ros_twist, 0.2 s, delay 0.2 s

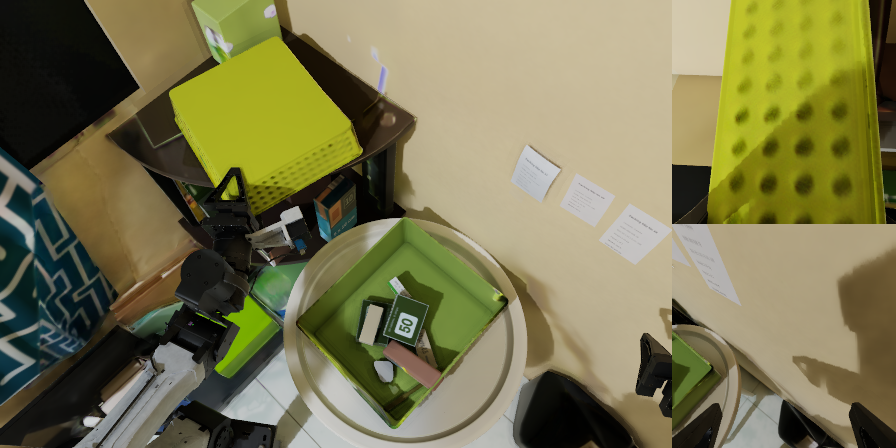R 193 -362 297, 83 -1 -56, -2 -100 -1, 95. L 365 266 309, 100 9 4, 5 -2 -100, 69. Camera 4 6 975, 42 14 -90, 14 -99 -9

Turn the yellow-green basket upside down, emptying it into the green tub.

right_twist: {linear: {x: 0.000, y: 0.000, z: 0.000}, angular: {x: 0.00, y: 0.00, z: 0.00}}
right_gripper: {position: 0.095}
left_twist: {linear: {x: 0.001, y: -0.004, z: -0.032}, angular: {x: 0.02, y: 0.03, z: -0.01}}
left_gripper: {position: 0.057}
